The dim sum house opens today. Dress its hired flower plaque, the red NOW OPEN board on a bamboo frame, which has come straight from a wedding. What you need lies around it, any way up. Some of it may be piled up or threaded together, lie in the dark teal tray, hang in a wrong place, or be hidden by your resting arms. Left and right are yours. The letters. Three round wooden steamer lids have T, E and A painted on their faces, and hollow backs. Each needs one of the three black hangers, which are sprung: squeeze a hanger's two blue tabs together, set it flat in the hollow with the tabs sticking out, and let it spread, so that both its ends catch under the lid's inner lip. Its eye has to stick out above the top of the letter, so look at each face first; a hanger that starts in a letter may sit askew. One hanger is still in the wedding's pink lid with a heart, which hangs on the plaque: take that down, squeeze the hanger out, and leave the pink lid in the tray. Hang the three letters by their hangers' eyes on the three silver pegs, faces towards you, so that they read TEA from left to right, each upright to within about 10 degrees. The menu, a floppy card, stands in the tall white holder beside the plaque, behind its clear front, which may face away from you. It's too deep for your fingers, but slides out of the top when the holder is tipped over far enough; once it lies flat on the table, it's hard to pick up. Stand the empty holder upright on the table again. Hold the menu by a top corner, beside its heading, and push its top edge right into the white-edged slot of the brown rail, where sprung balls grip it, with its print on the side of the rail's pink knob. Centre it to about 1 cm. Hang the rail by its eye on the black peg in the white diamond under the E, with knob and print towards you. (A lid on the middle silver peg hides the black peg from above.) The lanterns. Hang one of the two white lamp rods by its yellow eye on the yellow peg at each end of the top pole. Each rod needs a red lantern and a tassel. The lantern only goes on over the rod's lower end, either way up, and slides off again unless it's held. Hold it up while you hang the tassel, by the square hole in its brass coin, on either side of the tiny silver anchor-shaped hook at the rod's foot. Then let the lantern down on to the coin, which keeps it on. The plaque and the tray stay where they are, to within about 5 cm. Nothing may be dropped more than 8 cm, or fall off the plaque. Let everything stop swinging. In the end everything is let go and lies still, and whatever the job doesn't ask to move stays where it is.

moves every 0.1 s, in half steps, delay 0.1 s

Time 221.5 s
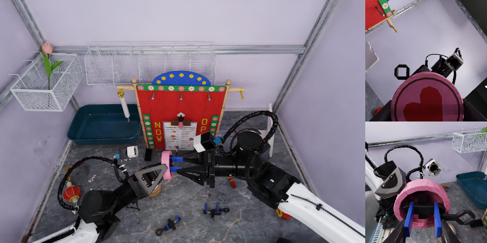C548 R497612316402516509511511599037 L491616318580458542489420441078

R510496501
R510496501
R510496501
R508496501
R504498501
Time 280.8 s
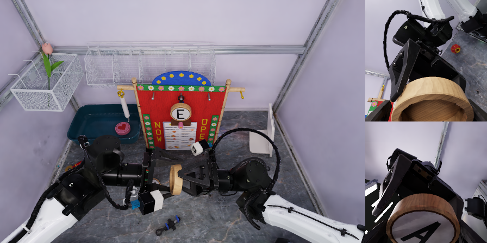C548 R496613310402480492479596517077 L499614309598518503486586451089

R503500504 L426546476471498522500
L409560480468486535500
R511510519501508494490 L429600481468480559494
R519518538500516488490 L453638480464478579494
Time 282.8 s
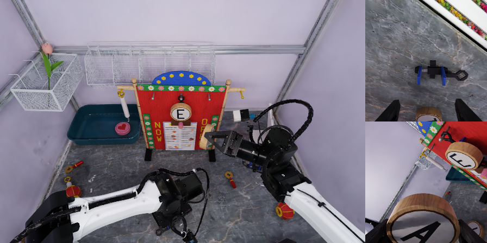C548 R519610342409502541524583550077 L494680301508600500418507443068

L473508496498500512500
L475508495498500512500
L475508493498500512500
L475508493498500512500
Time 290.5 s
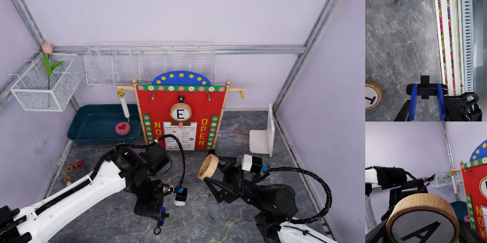C548 R519616316414464535530521593077 L483658301535591476502474403038

R500528502492502497490 L530434524438414488490
R500528502492502497490 L530432526436416488490
R500528502491502495490 L532432526434418489490
R498524502494502497490 L532428528430420487490
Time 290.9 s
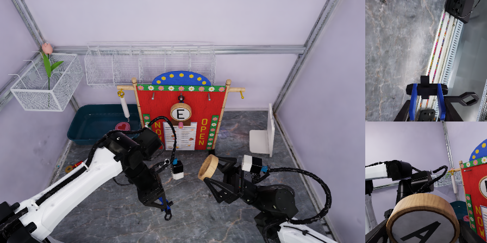C548 R519618316414465536530522593077 L485649305551581472537449422038

R498514500 L530428530428422488490
R500508500 L531426534423426486490
L531424536423428486490
L531422538419432485490
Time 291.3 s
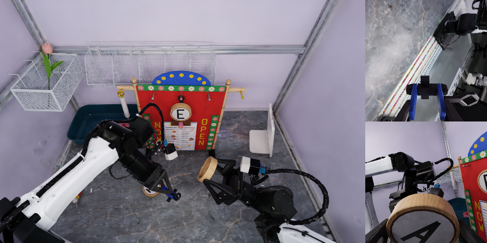C548 R518620316414466537531523592077 L488641309565570470555430455038

L529422538419434485490
L530420542415440483490
L530418544415442481490
L531416550414448479490
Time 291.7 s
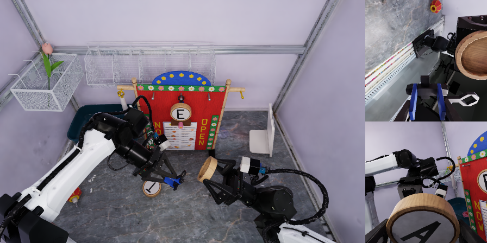C548 R518620316414466537531523592077 L492630315580553470557418509038

L530414555416452479490
L534416560424458478490
L537420566432462477490
L550446544449472483490
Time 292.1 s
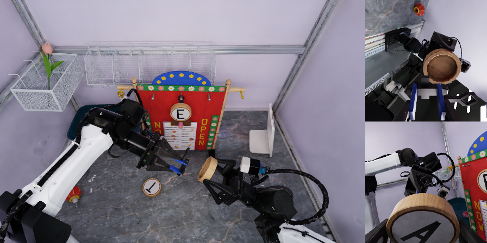C548 R519620316414466537531523592077 L497619321590536474544426550038

L562470524462478487490
L556492494469486496490
L547492475474492500490
L524484485484494500490
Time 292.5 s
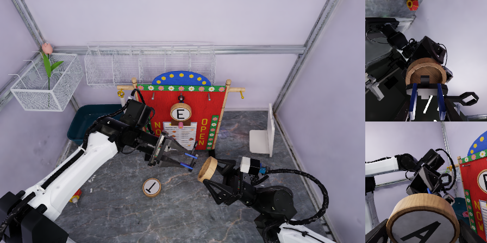C548 R519620316414466537531523592077 L505620321592530474540438568038

L507486493488494500490
L500488502494496499490
L500488502
L500486502
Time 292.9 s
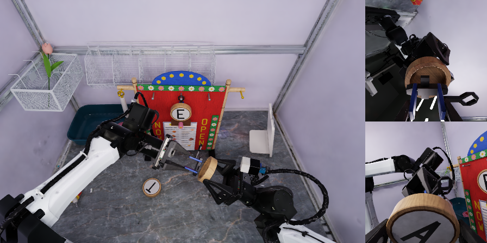C548 R519620316414466537531523592077 L506620319592529473540444573038

L500486502
L500486502
L500486502
L500486502
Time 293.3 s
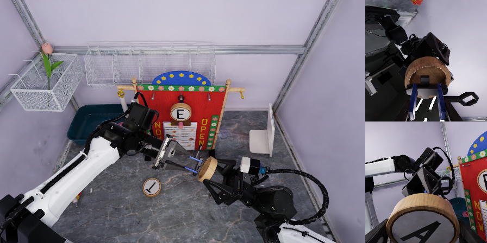C548 R519620316414466537531523592077 L506620320592529473539444573038

L500488500
L500488500
L500492500
L500496500
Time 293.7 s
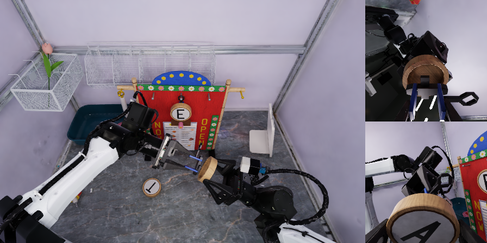C548 R519620316414466537531523592077 L506619320592529474539443572038

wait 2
L506498503504502501490
L515498506508502501490
L519500506510502501490
L521510505508502501490
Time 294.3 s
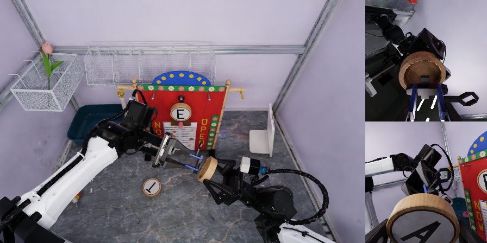C548 R519620316414466537531523592077 L507617320592528474538441571038

L521520503
L516524502
L512532498497498504490
L509540491491496509490
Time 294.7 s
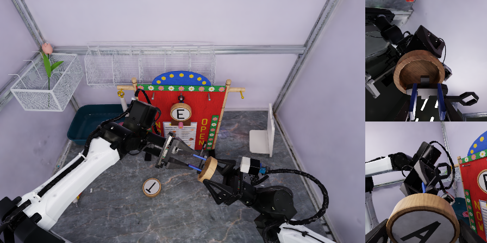C548 R519620316414466537531523592077 L509618319592528473539438568038

L506538485486500514490
L504532481482502519490
L502524486483508522490
L502522486483514526490
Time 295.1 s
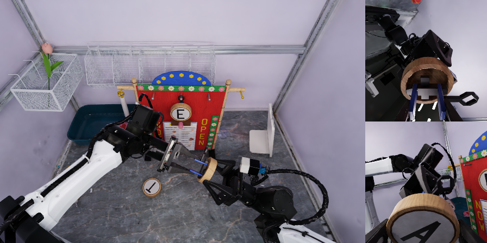C548 R518620315413466536530523593077 L510620317591531472542443571038

R501498506 L509520495491516521490
R501498504 L512526502496516519490
L513528504501512510490
L513526504505510505490
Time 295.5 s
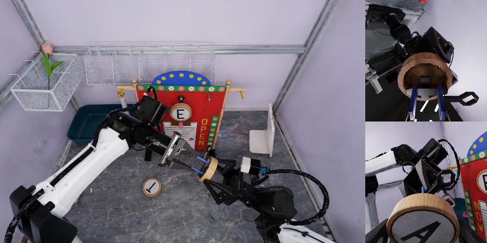C548 R519619316414466538532523592077 L511617318587536467548445569038

R498502498 L512528500503508504490
R496502499 L512526500499506504490
R496502499 L512526500497506504490
R496502499 L512526500497504504490
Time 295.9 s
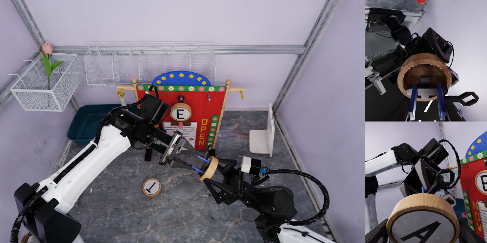C548 R519619316415465539532523592077 L511617318587537467549443566038

L512526500497504504490
L512526500497504504490
L510526501497504504490
L510526499495504505490
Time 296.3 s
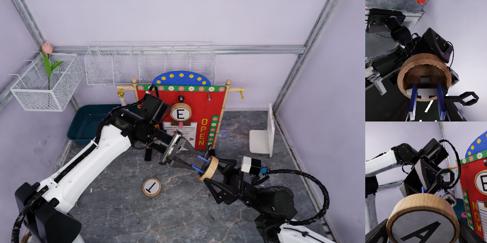C548 R519619316415465539532523592077 L511618319587537467549442565038

R497500496 L510524497495504507490
R497500496 L510524497493504507490
R497500496 L510524497493502507490
R495500495 L507524495493502505490
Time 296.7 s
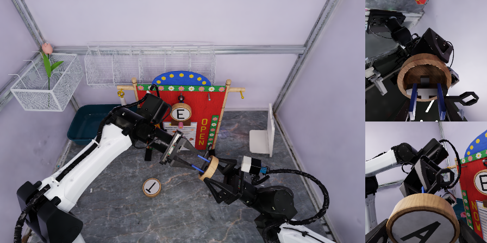C548 R519620317415466539533523592077 L511618319587537467550442565038

R495498495 L507524495495502505490
R497498494 L507524495495502505490
R497498494 L507524495495502505490
R495500495 L507522495495502505490
R495500495 L507522495495502505490
R495500495 L507522495495502505490
R497498494 L507522495495502505490
R497498494 L507522495495502505490
R495498495 L507522495495502505490
R495498495 L507522495495502505490
R495498495 L507522495495502505490
R506494497501502504490 L501522494491502507490
R514490498503506508490 L495520493489502508490
R516490496502512514490 L489518495489502508490
R518484496503520522490 L486510498491502507490
R515480494505520522490 L484502502494502503490
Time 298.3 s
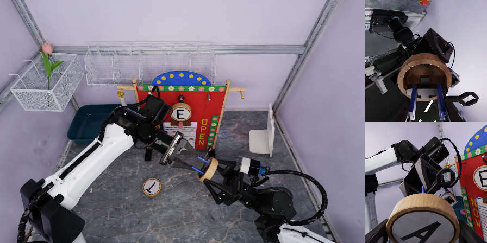C548 R519622316415466541534526590077 L511620318585538464552446566038

R516478496507518519490 L485496508500500500490
R516484498506516515490 L485492512
R514486498506512513490 L486490514504496497490
R512490498505510509490 L487490512
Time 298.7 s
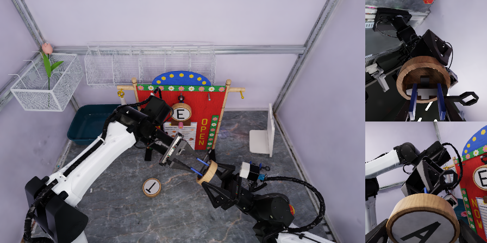C548 R518622314418462543535527590077 L511621318584538462554446565038

R510494499505506505490 L487490510
R510496499503506504490 L489490510
R510496499503504504490 L487490510
R510496501503506504490 L487490510
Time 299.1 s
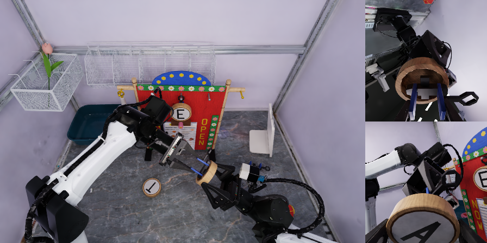C548 R518622314418462543535527590077 L511621318584538462554446565038

R510496501503506506490 L489490510
R512494500503506506490 L491490507
R512494502503506506490 L494490503
R512494502503506504490 L498490498
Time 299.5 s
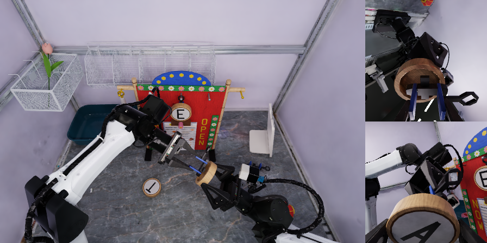C548 R518623314418462543535526590077 L510621320585538464552446566038

R510492503503506504490 L497490496
R508494503501504504490 L497492496
R506496503 L497492496
R504498503 L497492496
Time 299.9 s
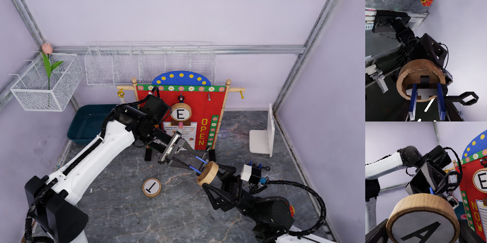C548 R519622313420460544536526590077 L510620320585538464552446566038

R503500504 L497492496
L500496498
hold
hold
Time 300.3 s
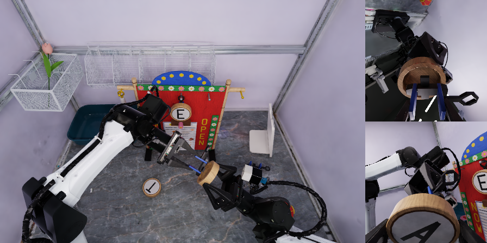C548 R519621313420459544536526590077 L509619319585538464552445565038

hold
R497500506498502498490
R493500511
R492494513
R490488515
R488482516
R486480518502500498490
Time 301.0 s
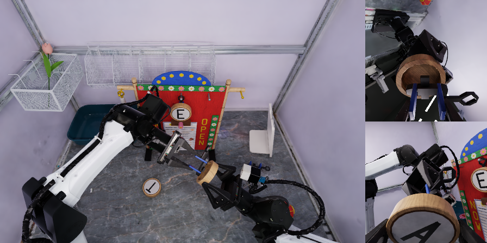C548 R518621315420460545537526589077 L509619319585538464552445565038

R484488512499494494490
R479496509499490490490
R480498503499488490490
R480498499500484488490
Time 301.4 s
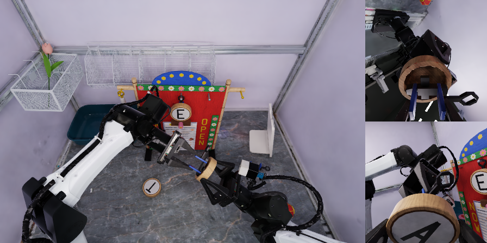C548 R517621316418463544537526589077 L509619319585538464552445565038

R479498497500480486490
R482492498500480486490
R484488498502482488490
R488484498503486492490
